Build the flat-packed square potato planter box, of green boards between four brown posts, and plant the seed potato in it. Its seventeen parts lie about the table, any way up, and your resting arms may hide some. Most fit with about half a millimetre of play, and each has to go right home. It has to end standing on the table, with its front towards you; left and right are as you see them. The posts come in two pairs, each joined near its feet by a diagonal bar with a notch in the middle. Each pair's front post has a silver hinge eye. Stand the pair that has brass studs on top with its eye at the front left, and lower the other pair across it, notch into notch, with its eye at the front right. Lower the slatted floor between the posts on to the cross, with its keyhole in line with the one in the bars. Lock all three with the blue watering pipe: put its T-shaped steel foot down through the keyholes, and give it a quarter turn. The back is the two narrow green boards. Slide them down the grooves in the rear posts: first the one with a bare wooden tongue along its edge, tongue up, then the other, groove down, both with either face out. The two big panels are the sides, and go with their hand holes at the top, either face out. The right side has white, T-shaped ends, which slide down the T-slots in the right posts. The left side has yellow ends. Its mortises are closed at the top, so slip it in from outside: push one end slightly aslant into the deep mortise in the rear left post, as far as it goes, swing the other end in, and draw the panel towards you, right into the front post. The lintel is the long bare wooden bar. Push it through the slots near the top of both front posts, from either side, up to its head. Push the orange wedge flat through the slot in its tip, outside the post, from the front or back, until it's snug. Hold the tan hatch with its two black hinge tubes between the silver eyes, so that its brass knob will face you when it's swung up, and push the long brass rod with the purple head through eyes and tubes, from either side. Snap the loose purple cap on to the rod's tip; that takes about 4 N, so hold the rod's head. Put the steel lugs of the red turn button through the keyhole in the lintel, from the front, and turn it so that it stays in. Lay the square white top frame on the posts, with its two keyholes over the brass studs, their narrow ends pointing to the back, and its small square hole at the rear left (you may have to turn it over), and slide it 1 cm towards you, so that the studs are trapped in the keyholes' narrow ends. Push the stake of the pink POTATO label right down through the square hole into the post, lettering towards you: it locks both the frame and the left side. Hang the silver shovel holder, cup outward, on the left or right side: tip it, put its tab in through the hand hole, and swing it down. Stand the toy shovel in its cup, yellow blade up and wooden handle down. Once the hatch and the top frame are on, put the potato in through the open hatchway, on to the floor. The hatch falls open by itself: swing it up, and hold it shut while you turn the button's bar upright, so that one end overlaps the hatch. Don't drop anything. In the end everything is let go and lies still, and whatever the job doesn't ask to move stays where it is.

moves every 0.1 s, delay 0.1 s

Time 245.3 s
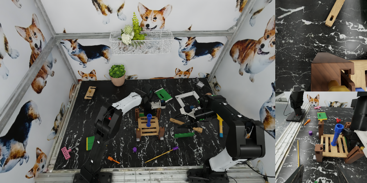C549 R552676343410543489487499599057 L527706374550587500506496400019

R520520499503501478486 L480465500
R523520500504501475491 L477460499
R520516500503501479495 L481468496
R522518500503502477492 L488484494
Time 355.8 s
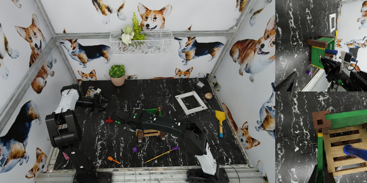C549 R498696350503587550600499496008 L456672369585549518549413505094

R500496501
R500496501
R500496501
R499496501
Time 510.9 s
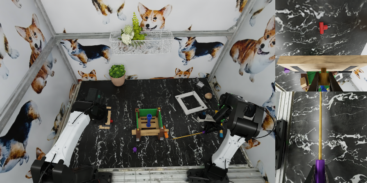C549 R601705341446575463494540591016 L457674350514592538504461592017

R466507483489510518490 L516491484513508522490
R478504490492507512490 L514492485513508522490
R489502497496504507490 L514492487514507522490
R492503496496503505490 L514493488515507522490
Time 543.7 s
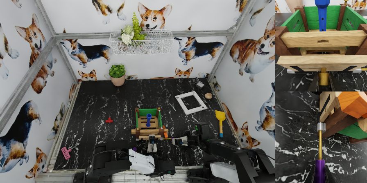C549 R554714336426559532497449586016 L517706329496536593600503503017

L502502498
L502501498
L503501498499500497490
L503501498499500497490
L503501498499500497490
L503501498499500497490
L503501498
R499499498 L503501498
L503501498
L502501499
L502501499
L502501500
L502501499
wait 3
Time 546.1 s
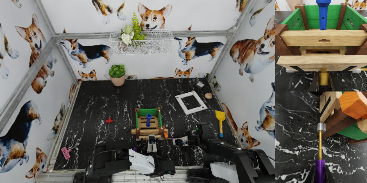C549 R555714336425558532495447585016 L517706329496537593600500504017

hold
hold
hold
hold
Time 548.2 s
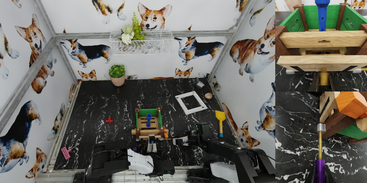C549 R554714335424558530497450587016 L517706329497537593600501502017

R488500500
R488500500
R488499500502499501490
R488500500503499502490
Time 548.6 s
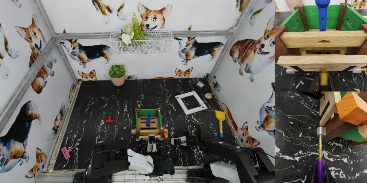C549 R552714335424558530497451587016 L517706329497537593600501503017

R488499500503498502490
R487499500503498502490 L502501500
R486499499503498501490 L503501500
R489499499503498501490 L503501500
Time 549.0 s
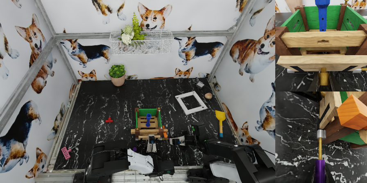C549 R550714335423557530497451587016 L517706329496537593600502503017

R492499499503498501490 L503501500
R493499499503498501490 L504501501
R493499499503498501490 L504501501
R493499498503498501490 L504500500
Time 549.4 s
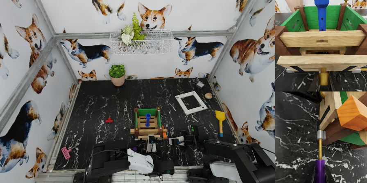C549 R549714336423556530497451587016 L516706329496537593600503503017

R494499498503498500490 L504501500
R494499498 L504501500
R494499498 L504501500
R494499498 L504500500
R494499498 L504500500
R493499498 L504501500
R494499498 L504501500
R494499498 L504501500
R496498498503500500490 L504500500
R499498498503501499490 L504500500
R501498497503502498490 L504501500
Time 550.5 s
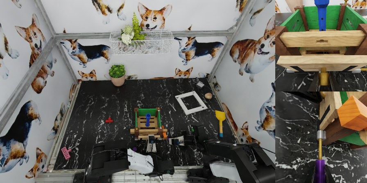C549 R549714336423556530497450587016 L516706330496537593600503503017

R503498497502502498490 L504500500
R502499498502502498490 L503500501
hold
hold
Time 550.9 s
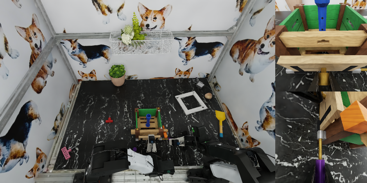C549 R550714335425557532497448586016 L517706329497538593600501503017

hold
hold
hold
hold
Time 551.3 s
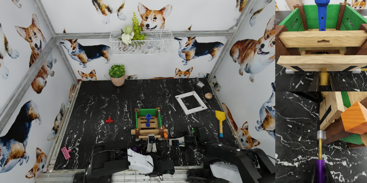C549 R550714335425557533497448585016 L517706329497538593600500503017

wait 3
R496499499499500501490
R493499499
R492499499498499501490
R490499500
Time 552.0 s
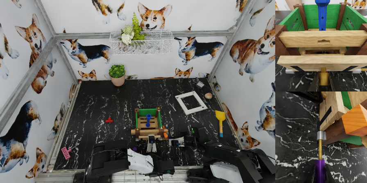C549 R549714335425558533497447585016 L517707329497538593600500503017

R489499500498498502490
R490499500498498502490
R493499500
R495499500
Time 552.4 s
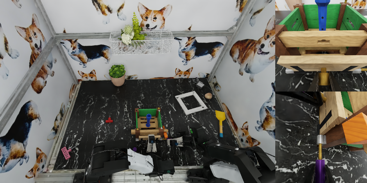C549 R547714335425558533497448585016 L517707329497538593600500503017

R495499500
R496499499
R496499500
R496499500
R496499499
R496498500
R496498500
R496498500
R496499499
R496498500
R496498500
R494498499
R491498499
R489498499
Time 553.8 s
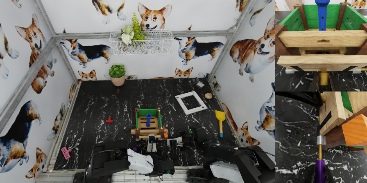C549 R547714335425558532497448586016 L517706329497538593600501503017

R488499499
R489499499
R489499499
R489499499
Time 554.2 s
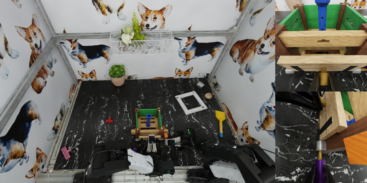C549 R544714335425558532497448586016 L517707329497538593600501503017

R488499499
R488499499
R488499499
R491499499
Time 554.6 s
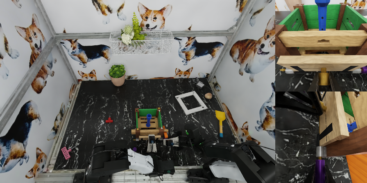C549 R541714335425558532497448586016 L517707329497537593600501503017

R494499499
R496499499
R496499499
R496499499
R495499499
R495499499
R496499499
R496499499
R495499499
R496499499
R496499499
R495499499
R498499500500500501490 L499500498504500500490
R500500500 L498501496509500500490
L498502496513500500490
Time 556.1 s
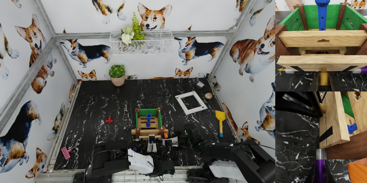C549 R541714335425558532497448586016 L517707329497537593600501503017

L497502497516500501490
L497501498512500500490
L497501499508500500490
L497500499504500500490
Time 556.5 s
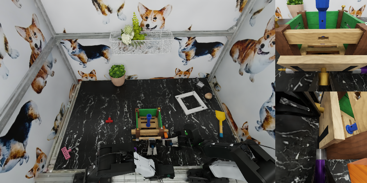C549 R541714335425558532497448586016 L517707329497525597600501503017

L497500499
L497500500
L497500500
L497500500
L497500499
L497500500
L497500500
L497500499
L497500499
L497500500
L497500500502500500514
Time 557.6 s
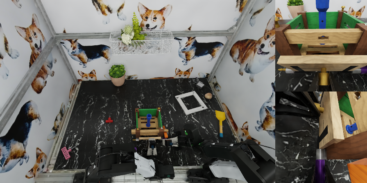C549 R541714335425558532497448586016 L517707328497524597600501503017

L497500500502500500511
L497500500502500500509
L493500500502500504500
L493500500502500505500
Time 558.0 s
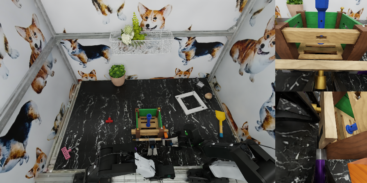C549 R541714335425557533498448585016 L519707328498524597600496503028

L493499500502500505500
L494499500502500505500
L494499500502500504500
L495498501502500504500
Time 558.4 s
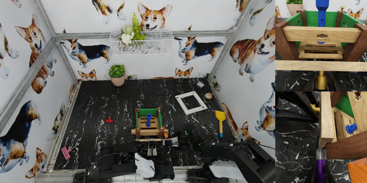C549 R541714335425557533498448585016 L518708328498524597600497503027

L496498501501500503500
L498498501
L499498500
hold
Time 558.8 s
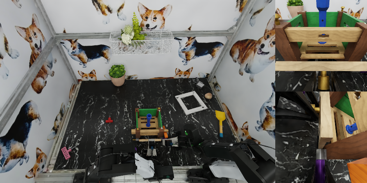C549 R541714335425557533498448586016 L517708328498523597600499502027

hold
hold
hold
hold
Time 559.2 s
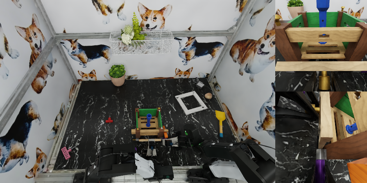C549 R541714335425557533498448586016 L517708328498523597600501502027

R500500500500500500514
R500500500500500500511
R500500500500500499509
R502499506502502498500
R502499506502502498500
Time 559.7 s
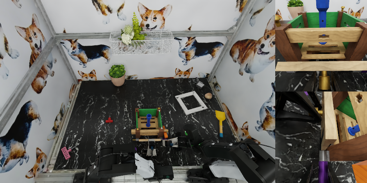C549 R540714333423557530497450587026 L517708328498523597600501502027

R502499505502502498500
R502499505502502498500
R502499505502502498500
R502499505502502498500
R502499505502502499500
R501498504
R500497504
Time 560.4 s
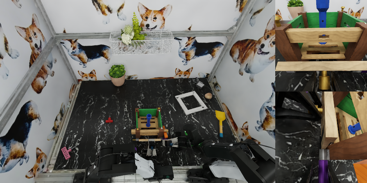C549 R540715334425558531497450587026 L517707328498523597600501502027

R500497504
R499496503
R499496503
R499496503
R499496503
R499497503
R499497502
R498497502
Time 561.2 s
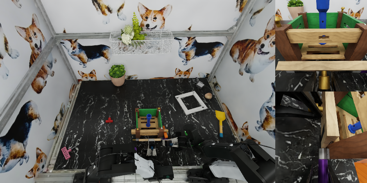C549 R541715334425558531497450586026 L517707328498523597600500502027

R498497501
R499498501
hold
hold
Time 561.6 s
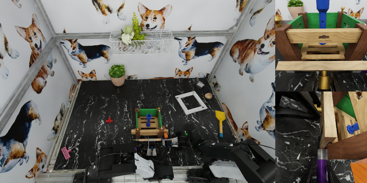C549 R540714334425558532497449586026 L517707328498523597600500502027

hold
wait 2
R502498498 L500500499
R505496497 L500499496
R512492494 L500499495
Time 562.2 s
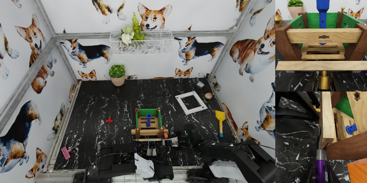C549 R540713335424557533498448585026 L517707328498523597600500502027

R518493489 L500498493
R525490484497499498500 L500498493
R530489481496498497500 L500499493
R522499479493497496500 L499500493
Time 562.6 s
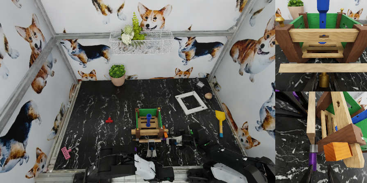C549 R546706335424552538501442582026 L517706326498523597600498502027

R511509478490496496500 L498501493
R502517479489495496500 L497502493500499503500
R501516483490496497500 L497503492500499504500
R500511488493497498500 L497504492500500505500
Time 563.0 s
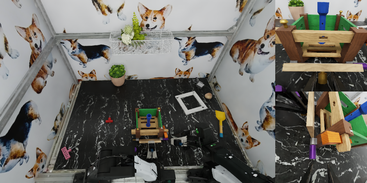C549 R550704333425554538500443582026 L518704324498523597600496503027

R499508490494498499500 L495507492500500506500
R499506493496498499500 L494508492500500506500
R499504496 L496507492500500506500
R500502498 L496507492500500506500
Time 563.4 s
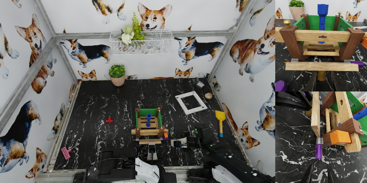C549 R550706331425557533498447585026 L518704322499523597600495502027

L496506492500499506500
L494506492500499507500
L493505492500499507500
L490502491497504511500
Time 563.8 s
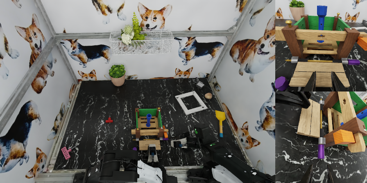C549 R550706330425558532497448585026 L519703319499522597600494503027

L490500490493509514500
L488498494490514517505
L492494498487516516505
L497497500486519517500
